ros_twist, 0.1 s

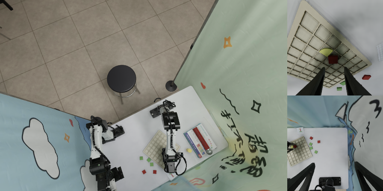R 277 -276 308, 50 -1 -87, -1 -100 1, 94. L 325 84 40, 2 -2 -100, 91 -42 2, 46. Camera 133 -10 1358, -22 11 -97, 46 89 0

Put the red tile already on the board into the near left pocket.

right_twist: {linear: {x: 0.000, y: 0.000, z: 0.000}, angular: {x: 0.00, y: 0.00, z: 0.00}}
right_gripper: {position: 0.094}
left_twist: {linear: {x: -0.006, y: 0.004, z: -0.023}, angular: {x: -0.01, y: 0.09, z: -0.01}}
left_gripper: {position: 0.046}
